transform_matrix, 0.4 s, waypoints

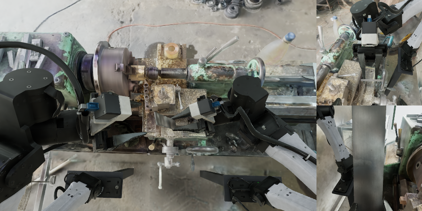R 198 16 1226, -21 97 -14, 98 21 -1, 24. L 182 102 1348, 19 -90 -39, -98 -21 0, 56. Camera 102 52 1722, 28 2 -96, 2 -100 -2
right matrix: -0.015 0.978 -0.207 0.198 0.143 0.207 0.968 0.016 0.990 -0.015 -0.143 1.226; gripper: 0.024
left matrix: 0.078 -0.978 0.193 0.182 -0.384 -0.208 -0.899 0.102 0.920 -0.004 -0.392 1.348; gripper: 0.056

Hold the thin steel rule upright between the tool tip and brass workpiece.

right gripper: 0.000
left matrix: 0.081 -0.980 0.184 0.184 -0.361 -0.201 -0.911 0.061 0.929 0.007 -0.370 1.325; gripper: 0.053
